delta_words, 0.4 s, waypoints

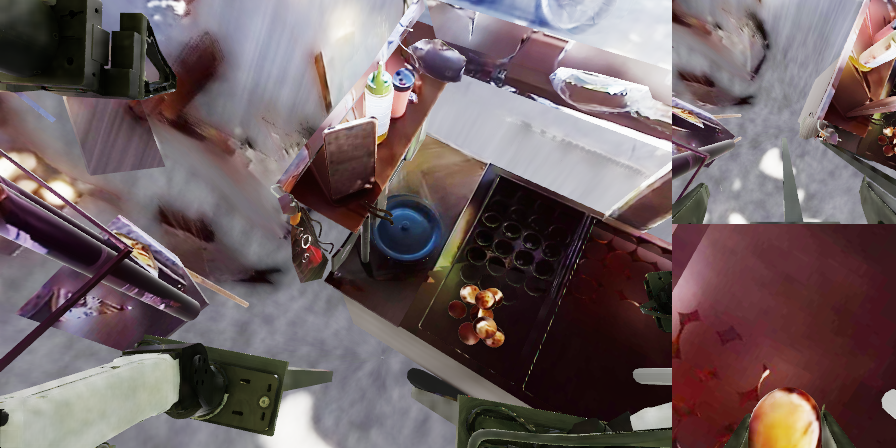R 546 745 112, 37 93 -1, -1 -1 -100, 39. L -227 247 256, 10 89 43, 99 -3 -17, 92. Camera 829, -9 92 38, 100 9 0

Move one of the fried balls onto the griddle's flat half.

R right 15 down 23 near 1 ccw 2 tipleft 1 close 1 L right 0
